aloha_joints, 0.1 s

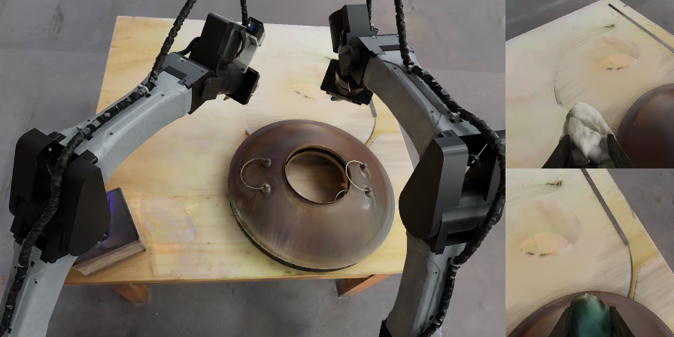R joints 8 123 111 -50 22 29, 525 -288 145, 48 -31 -82, -46 -89 7, 34. L joints -33 137 126 -28 2 2, 540 -66 159, 63 -46 -63, -59 -80 -1, 34. Camera 3 -1 704, 50 -10 -86, -5 -99 9
[-0.580, 2.387, 2.194, -0.484, 0.039, 0.033, 0.36, 0.145, 2.139, 1.929, -0.875, 0.387, 0.502, 0.36]

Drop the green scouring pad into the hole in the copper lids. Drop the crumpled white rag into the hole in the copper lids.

[-0.594, 2.318, 2.119, -0.494, 0.121, 0.120, 0.33, 0.170, 2.017, 1.829, -0.943, 0.294, 0.444, 0.33]
